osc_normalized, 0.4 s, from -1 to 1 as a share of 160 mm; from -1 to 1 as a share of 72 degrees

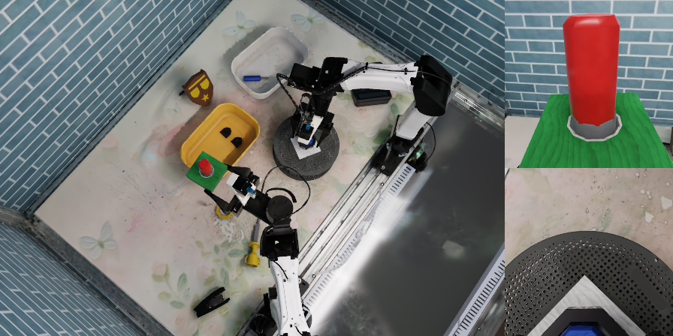R 227 -109 128, -19 61 -77, 97 26 -3, 70. L 310 173 317, 99 10 0, 10 -99 2, 72. Camera 72 344 1417, 17 -21 -96, -79 -62 0

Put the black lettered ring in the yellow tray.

[0.005, -0.002, 0.002, 0.000, 0.000, 0.000, -0.41, 0.000, 0.000, 0.000, 0.000, 0.000, 0.000, 0.34]
